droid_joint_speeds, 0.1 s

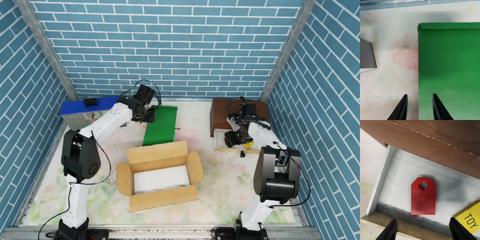R joints -6 99 74 -45 -8 -20, 389 -324 94, 32 9 -94, 27 -96 0, 65. L joints -27 123 113 -50 -12 -20, 493 92 140, 52 -4 -85, -8 -100 1, 32. Camera -132 -48 875, 64 -2 -77, -1 -100 2

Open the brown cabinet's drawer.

[0.01, 0.04, -0.03, 0.08, 0.00, 0.01, 0.30, 0.00, 0.00, 0.00, 0.00, 0.00, 0.00, 0.66]
